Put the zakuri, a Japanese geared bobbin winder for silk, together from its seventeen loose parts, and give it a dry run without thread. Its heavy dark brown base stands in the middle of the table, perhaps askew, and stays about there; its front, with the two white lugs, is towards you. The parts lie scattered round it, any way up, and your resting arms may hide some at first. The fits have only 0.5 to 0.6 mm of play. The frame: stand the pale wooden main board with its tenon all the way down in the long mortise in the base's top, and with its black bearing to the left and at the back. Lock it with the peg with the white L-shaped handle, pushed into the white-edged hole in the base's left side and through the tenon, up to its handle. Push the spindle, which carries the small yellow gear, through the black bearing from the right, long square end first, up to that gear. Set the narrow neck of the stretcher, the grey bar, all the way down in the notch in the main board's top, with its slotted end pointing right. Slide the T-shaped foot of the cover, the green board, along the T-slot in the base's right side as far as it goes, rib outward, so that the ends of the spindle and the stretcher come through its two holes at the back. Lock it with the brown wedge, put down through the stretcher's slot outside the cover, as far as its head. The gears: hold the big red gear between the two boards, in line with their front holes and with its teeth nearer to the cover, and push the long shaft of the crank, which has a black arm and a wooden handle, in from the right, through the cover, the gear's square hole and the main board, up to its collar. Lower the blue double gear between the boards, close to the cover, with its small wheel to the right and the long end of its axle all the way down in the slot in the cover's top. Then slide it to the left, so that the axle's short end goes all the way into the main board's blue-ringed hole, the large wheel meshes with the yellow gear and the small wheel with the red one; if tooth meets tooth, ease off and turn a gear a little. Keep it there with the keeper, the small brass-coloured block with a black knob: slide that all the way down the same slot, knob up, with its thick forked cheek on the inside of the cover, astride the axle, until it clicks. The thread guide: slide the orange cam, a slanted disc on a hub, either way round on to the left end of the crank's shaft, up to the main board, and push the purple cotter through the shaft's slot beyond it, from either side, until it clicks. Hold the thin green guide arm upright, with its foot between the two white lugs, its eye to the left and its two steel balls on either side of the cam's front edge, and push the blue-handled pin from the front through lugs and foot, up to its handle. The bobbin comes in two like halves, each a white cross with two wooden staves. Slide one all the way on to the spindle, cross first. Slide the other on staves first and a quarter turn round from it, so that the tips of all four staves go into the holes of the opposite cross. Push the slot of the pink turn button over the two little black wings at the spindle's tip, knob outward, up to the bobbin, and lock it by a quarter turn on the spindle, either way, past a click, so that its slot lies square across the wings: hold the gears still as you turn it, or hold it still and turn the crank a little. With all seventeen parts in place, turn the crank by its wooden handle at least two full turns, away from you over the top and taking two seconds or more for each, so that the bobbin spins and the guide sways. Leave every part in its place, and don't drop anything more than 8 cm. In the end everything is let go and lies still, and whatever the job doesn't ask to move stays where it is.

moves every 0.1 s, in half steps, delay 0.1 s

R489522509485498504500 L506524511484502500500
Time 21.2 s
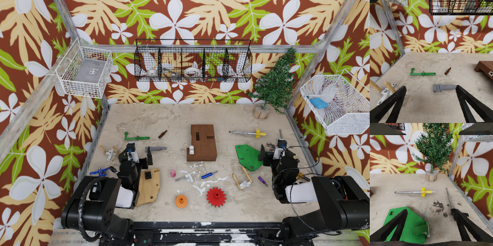C550 R602689374519522596598491482091 L447688373498517598600502501091

R478546518471496508500 L513548520468502498500
R458546537456492515500 L527550540453504496500
R438538547448490519500 L540546550444506494500
R423522539441490519500 L545526543438506493500
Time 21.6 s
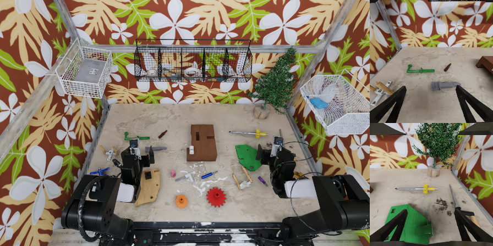C550 R599692378516534593599492486091 L449691378500530595600502499091

R417512521435490519500 L545516528434504494500
R422498489431492517500 L543502496429502495500
R426484465429496514500 L541494472426502498500
R434468430428498509500 L531480439425500499500
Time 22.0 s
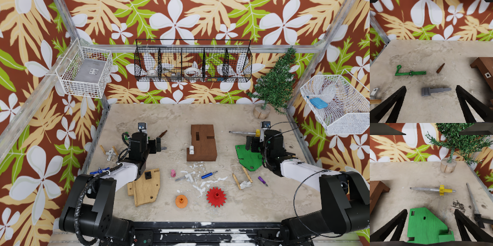C550 R585688386506556583600498494091 L458687387505551586600498496091

R439456405428498506500 L525466416424500502500
R455444374430500502500 L512450385424498505500
R469432356430502500500 L508438363425498506500
R485424340432502496500 L496430342429498508500
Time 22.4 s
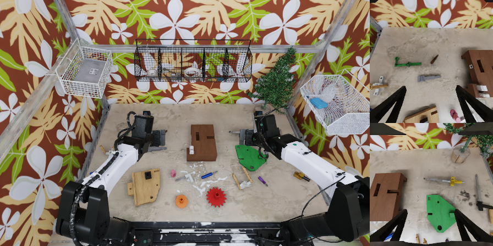C550 R573675379500576565600502498091 L464676381506573568600497495091

R498420332437504492500 L487424328432496508500
R510428338447504491500 L478428333441496509500
R518432347454504491500 L477432344449496507500
R522448380467504494500 L478452374461496506500
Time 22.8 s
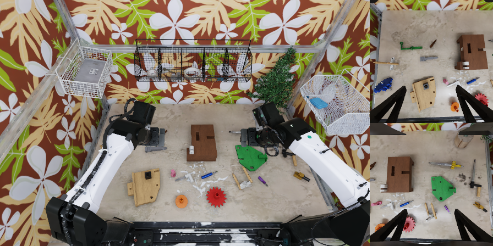C550 R569660361499589547600501500091 L464660363504587549600498495091

R518458411476502496500 L482466401473498504500
R517480438483502495500 L487484433480498503500
R512490457487502497500 L492492455486498501500
R507494471493502498500 L495494471492498499500
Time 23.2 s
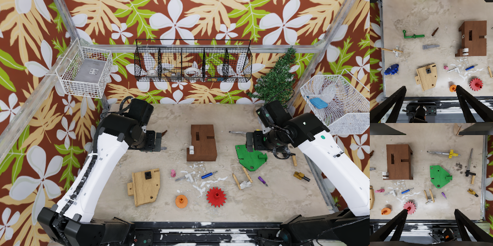C550 R570654350501593537600499499091 L462654352502592539600500496091

R506492479 L497496477
R505490483 L498494481
R504490486 L497494484
R504488489 L499494486
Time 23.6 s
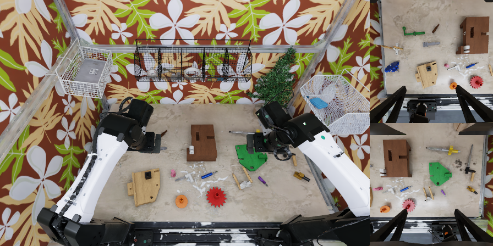C550 R570654348502594535600498499091 L462654350502593537600500496091

R502490493 L498492491
R502496496 L499494496
hold
hold
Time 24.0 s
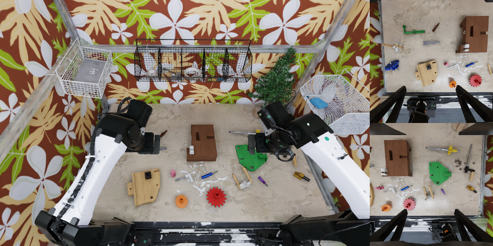C550 R571652347502594535600499498091 L462653349502593537600499496091

hold
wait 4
L504524515497496500460
L507546528493490498460
L506598536482482497476
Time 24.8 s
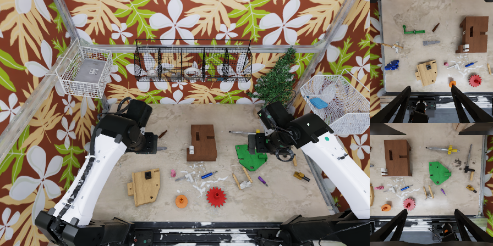C550 R571652347502594535600499498091 L462654349502593537600499497063

L503644542470476498500
L498674532463472499500
L490680523465468498500
L485670504468468498500
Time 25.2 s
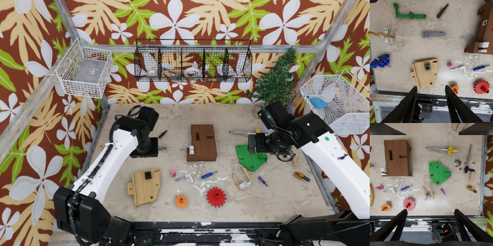C550 R571652347502594535600499498091 L462675352498598520600500507049

L478660489469470499500
L481624482474476500500
L482596478477482500500
L490556485487488500500
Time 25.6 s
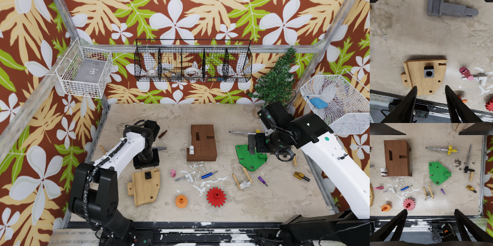C550 R571653347502593535600498498091 L459698350496600503598503520049

L492532491493492501500
L492520491494494502500
L493518488493496501500
L492518486491496502500
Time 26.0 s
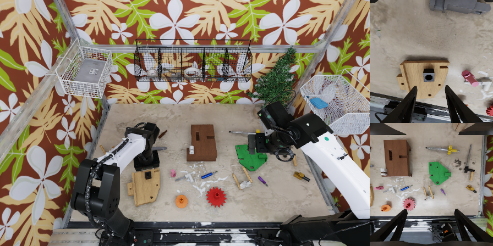C550 R571653347502593535600498498091 L459701350497600502597503523049

L492518486491498502500
L492516486491498502500
L494512489494498502500
L498506494
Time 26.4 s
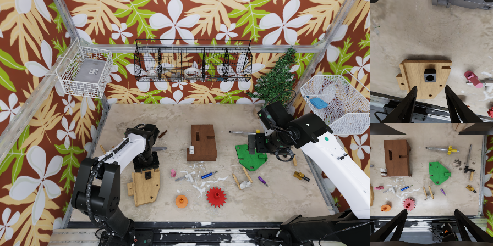C550 R571653347502593535600498498091 L458703349496600499597504524049

hold
hold
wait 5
L498518501
L498536504502500499500
